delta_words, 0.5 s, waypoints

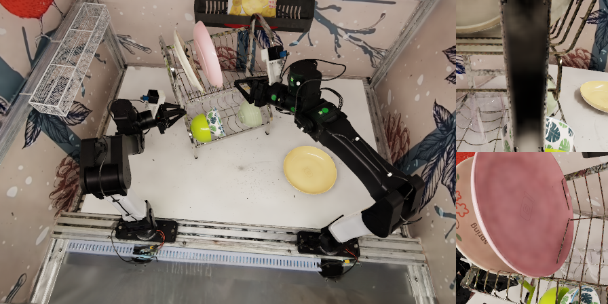R 54 576 524, -77 23 59, 62 48 62, 47. L -144 736 545, 94 1 35, 35 -1 -94, 18. Camera 951, 1 88 47, 100 -1 0

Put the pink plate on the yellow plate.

R left 25 up 54 away 14 tipaway 3 ccw 6 tipleft 11 open 1 L tipaway 0 close 18
